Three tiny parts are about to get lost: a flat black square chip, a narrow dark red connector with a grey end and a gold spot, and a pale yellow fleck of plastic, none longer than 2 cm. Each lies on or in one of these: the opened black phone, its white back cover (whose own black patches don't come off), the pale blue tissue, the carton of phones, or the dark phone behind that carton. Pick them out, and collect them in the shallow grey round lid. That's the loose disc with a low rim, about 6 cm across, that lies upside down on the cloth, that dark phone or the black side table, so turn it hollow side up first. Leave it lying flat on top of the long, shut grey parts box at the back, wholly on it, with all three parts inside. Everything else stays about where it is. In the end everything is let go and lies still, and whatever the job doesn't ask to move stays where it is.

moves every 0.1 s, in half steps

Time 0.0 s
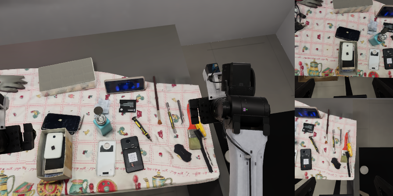C562 R544665330493588546599499517095 L409666308495589545599499514094

R505510497498498500480
R511518496496496497480
R525542488491490496488
R535558484489484494500
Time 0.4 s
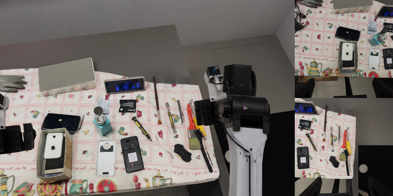C562 R547670329494591542599498517075 L409666308495589545599499514094

R525544484492484497500
R521542486492478497500
R523542486494474497500
R528554483491474496500
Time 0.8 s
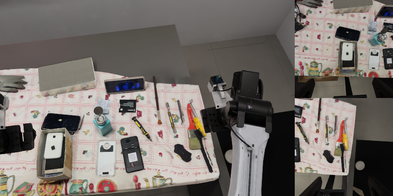C562 R553680326495594534597497523075 L409666308495589545599499514094

R532564480489474496500
R530564481489472496500
R530562483491472496500
R531564485489472496500
